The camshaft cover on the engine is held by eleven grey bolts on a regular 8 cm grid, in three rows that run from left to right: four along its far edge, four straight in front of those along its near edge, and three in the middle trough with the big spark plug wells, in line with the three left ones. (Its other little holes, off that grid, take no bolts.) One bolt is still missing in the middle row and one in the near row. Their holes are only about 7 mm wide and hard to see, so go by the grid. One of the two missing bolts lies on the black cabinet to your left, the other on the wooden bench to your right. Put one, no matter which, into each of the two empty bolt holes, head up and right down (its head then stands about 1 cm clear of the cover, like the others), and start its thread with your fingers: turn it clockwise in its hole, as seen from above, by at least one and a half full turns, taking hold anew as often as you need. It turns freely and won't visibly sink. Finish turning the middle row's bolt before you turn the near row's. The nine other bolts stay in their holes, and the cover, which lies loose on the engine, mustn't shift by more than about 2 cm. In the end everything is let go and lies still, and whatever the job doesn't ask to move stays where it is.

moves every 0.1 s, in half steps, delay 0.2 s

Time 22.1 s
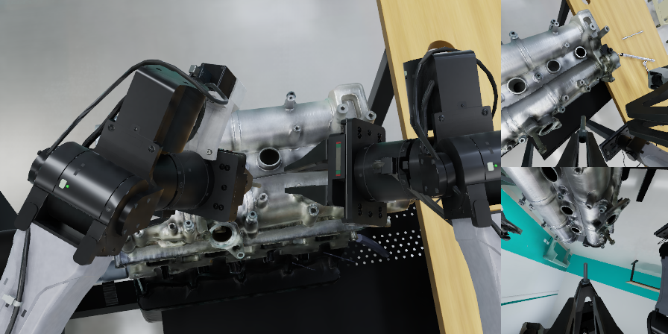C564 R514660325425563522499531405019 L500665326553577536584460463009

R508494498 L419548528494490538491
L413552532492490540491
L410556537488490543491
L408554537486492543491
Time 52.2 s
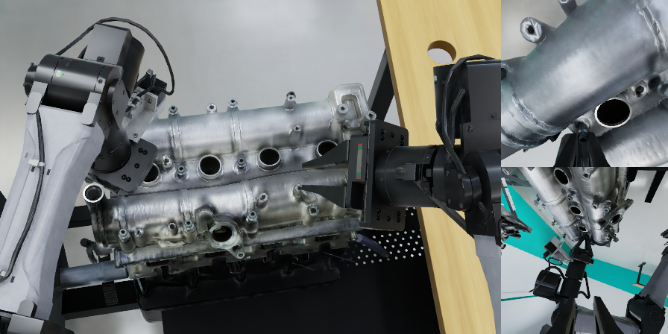C564 R517657324426561527495535406019 L460697341499600509584506446011

L498510504497674520500
L498510504497674520500
L498510506497676520500
L500508506497644516500
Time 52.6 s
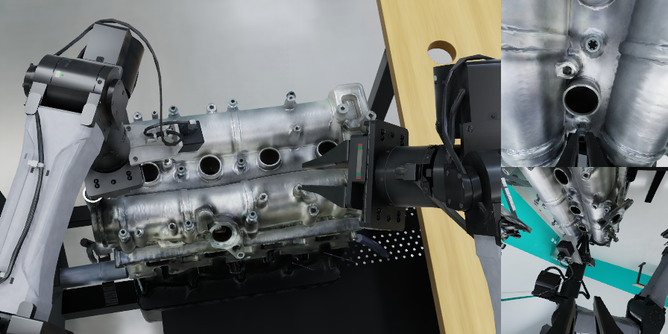C564 R517657324426561527495535406019 L460697341499600509517509402010

L500504504499614512500
L500504504498572508514
L500504504498542504509
L500504502498522502500
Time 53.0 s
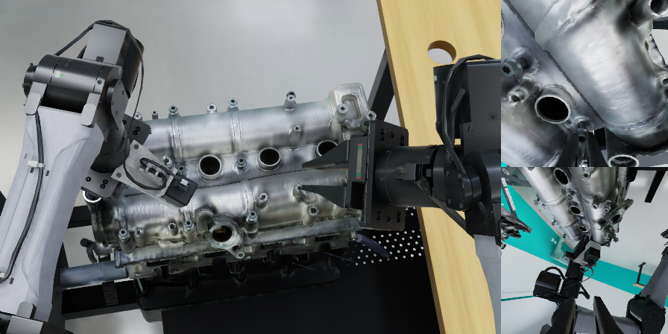C564 R517657324426561527495535406019 L459697341498600509452508413012

L500504502498512502500
L502500500500508500500
hold
hold
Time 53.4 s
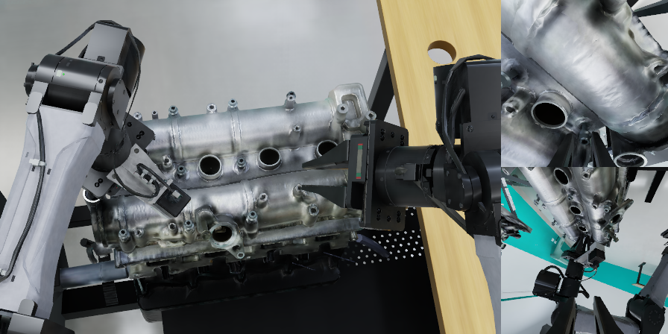C564 R517657324426561527495535406019 L459698342498600509441506420019

L500500500500454496500
L500500500502408490500
L500500500503368486500
L500498500503346484500
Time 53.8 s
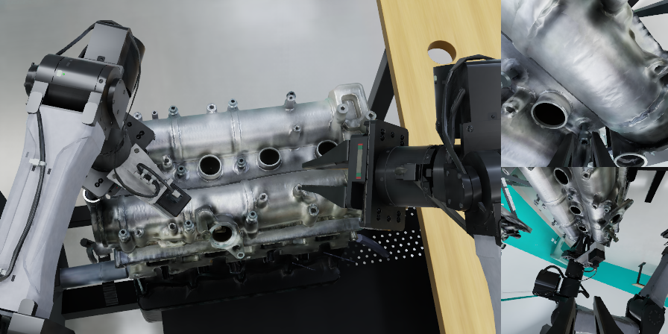C564 R517657324426561527495535406019 L459698342498600509446507416019

L500498500503336484500
L500498500503330482500
L500498500503328482500
L500498500503326482500
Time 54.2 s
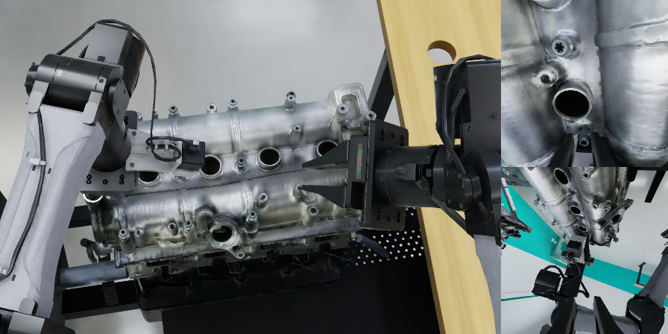C564 R517657324426561527495535406019 L460698342499600509511509401019

L500498500503326482500
L500498500503326482500
L500498500503326482500
L500498500503326482500
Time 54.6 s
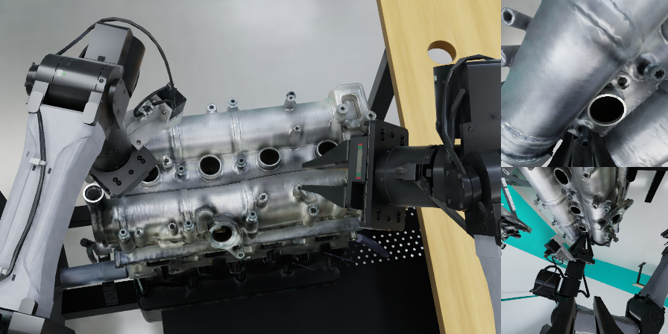C564 R517657324426561527495535406019 L460698342499600510579507439019

L500498500503326482500
L498498500503326482500
L498498500503326482500
L498498500503326482500
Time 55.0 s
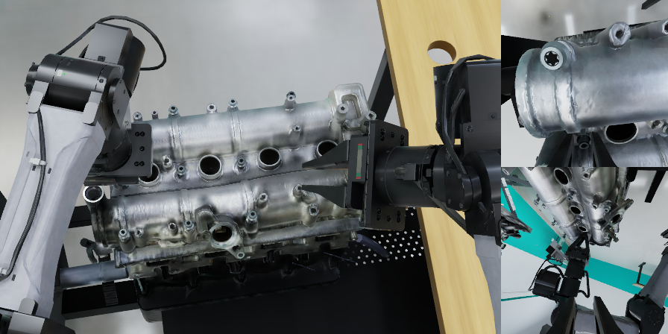C564 R517657324426561527495535406019 L460698342498599510599500515019

L500498498501326482500
L500498498501326482500
L500498498501326482500
L498498498503326482500
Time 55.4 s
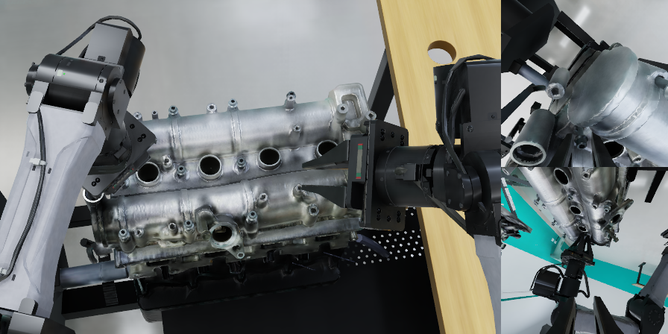C564 R517657324426561527495535406019 L461698342498599510558493581019

L496496498502370490500
L496496498502416494500
L496496498502454498500
L494496498500474500500
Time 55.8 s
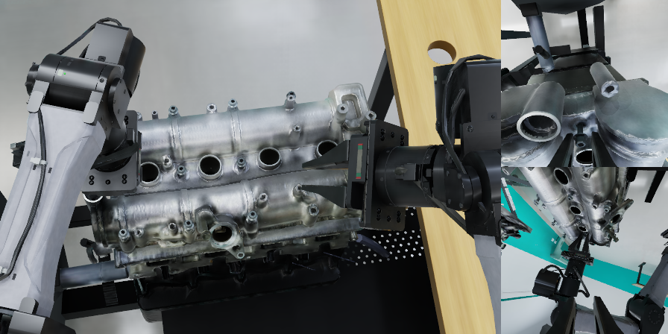C564 R517657324426561527495535406019 L461698342499600509491491599019

L494496498500484500500
L496496498500488502500
L496496498500492502500
L496496498
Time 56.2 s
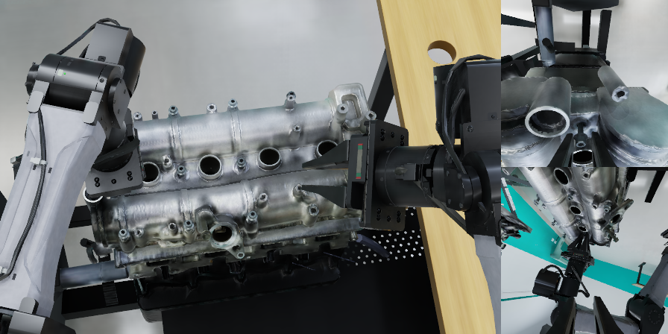C564 R517657324426561527495535406019 L461698342499600509478491597019

L494496498
L496496498
L496498498
L498498500
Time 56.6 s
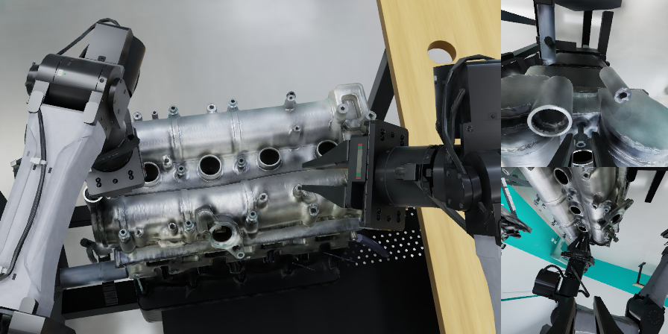C564 R517657324426561527495535406019 L461698342499600509475491596019

L498498500
hold
hold
hold
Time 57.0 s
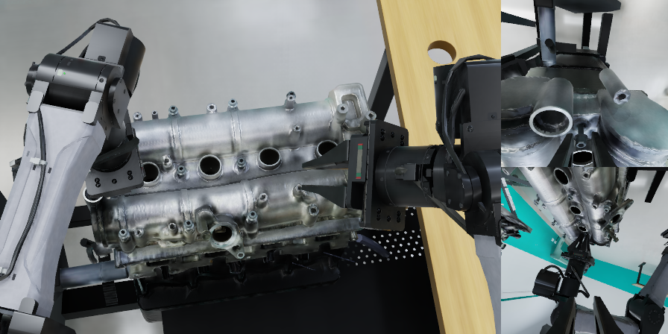C564 R517657324426561527495535406019 L460698342498600509474491596019

L500498500500502500489
L500498500500502500489
L500500500500502500495
hold
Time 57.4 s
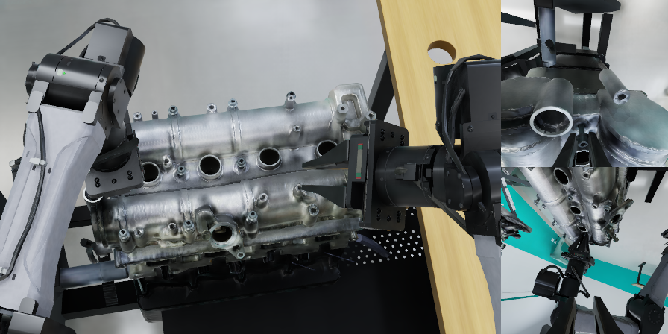C564 R517657324426561527495535406019 L460698342498600509474491596013

hold
L500502500500502500504
L500506500500518502500
L500508500500534502500
L500508500498578508500
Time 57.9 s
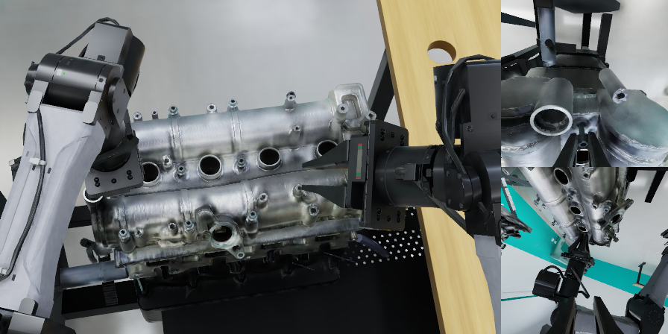C564 R517657324426561527495535406019 L460697342498600509476491597013

L500508500499616512500
L502508500499644514500
L500508500499658516500
L498508502499666518500
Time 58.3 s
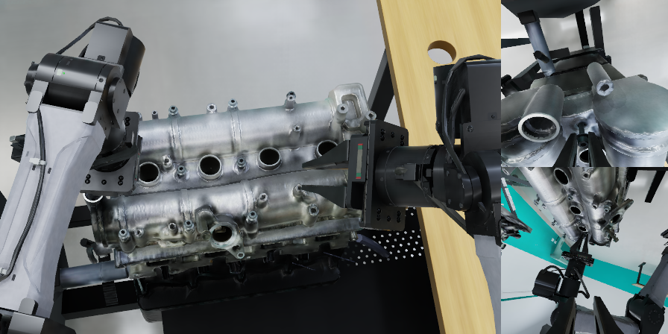C564 R517657324426561527495535406019 L461698342498600509512491599013

L498508502499670518500
L500508504499672518500
L500508504499672518500
L498508504499674518500
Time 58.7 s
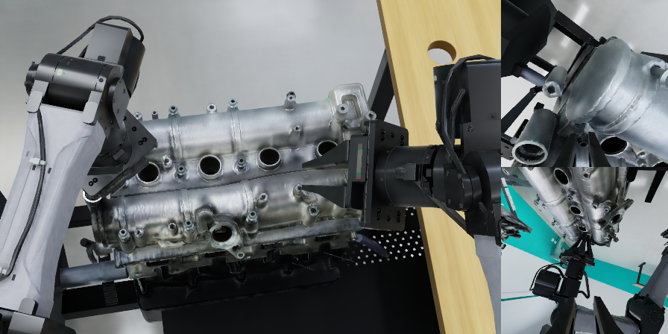C564 R517657324426561527495535406019 L461698341498600509572495569013

L498508504499674518500
L498508504499674518500
L500508504499674518500
L500508504499674518500
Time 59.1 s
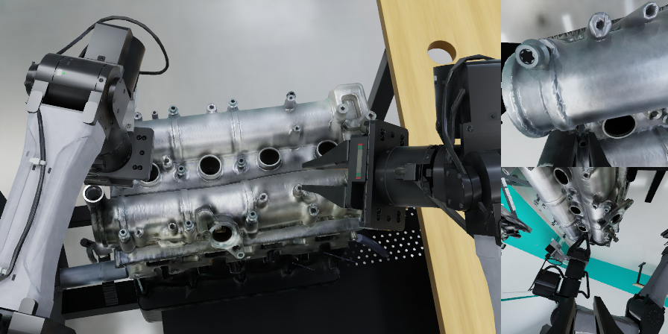C564 R517657324426561527495535406019 L461698341499600509599503484013

L498508506499674518500
L498508504499674518500
L498506506499674518500
L500508506499674518500
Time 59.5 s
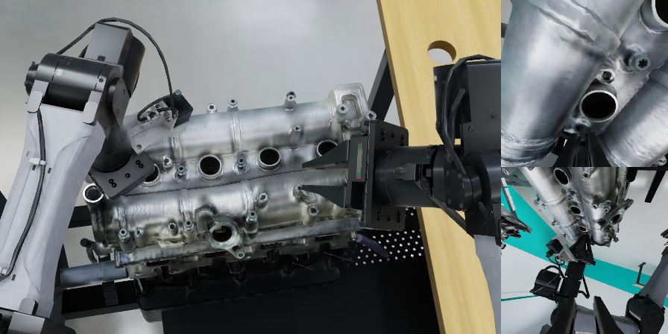C564 R517657324426561527495535406019 L460698341499600509563507423013

L500506506501674518500
L500504506501644514500
L500500506501614512500
L500500506502572508500
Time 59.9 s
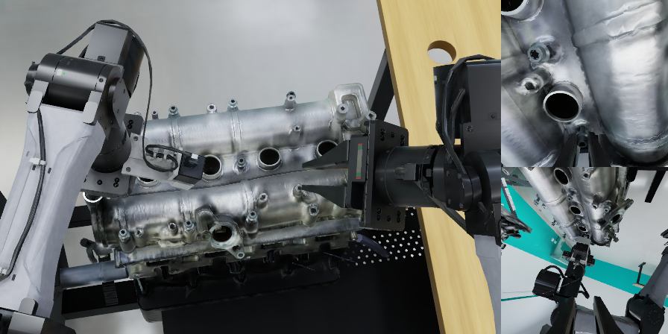C564 R517657324426561527495535406019 L460698341499600508476507403013

L500500506502542504500
L500500506502522502500
L500500506504510502500
L500500506504506500500
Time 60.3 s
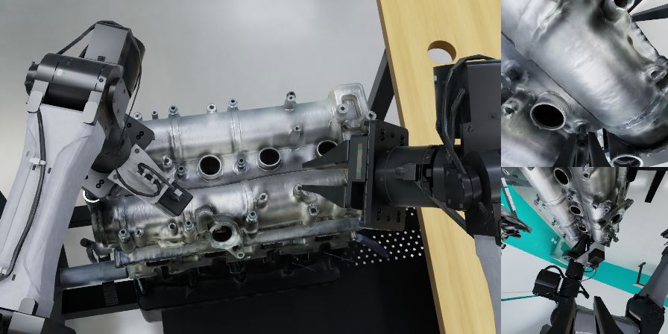C564 R517657324426561527495535406019 L460698341499600507443505418013

L500500506
L500500506
L500500506
L500500506
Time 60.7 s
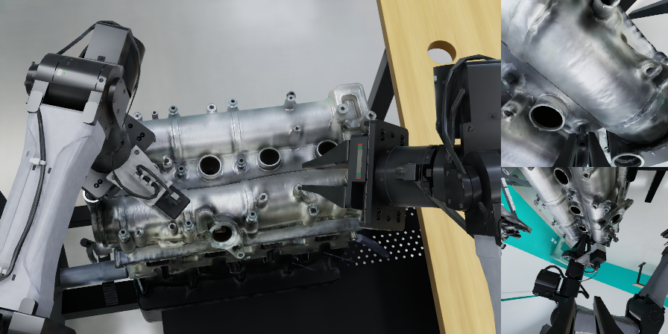C564 R517657324426561527495535406019 L460698341499600507440505420013

L500500506
L502500506
hold
hold
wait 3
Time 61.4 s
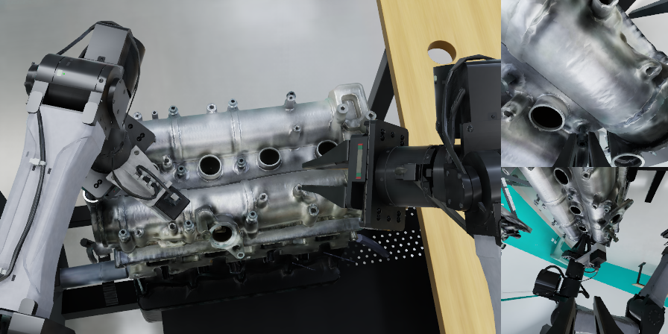C564 R517657324426561527495535406019 L460698341499600508439505421012

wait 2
L500500504500498500514
L500500504500498500507
hold
L502500492
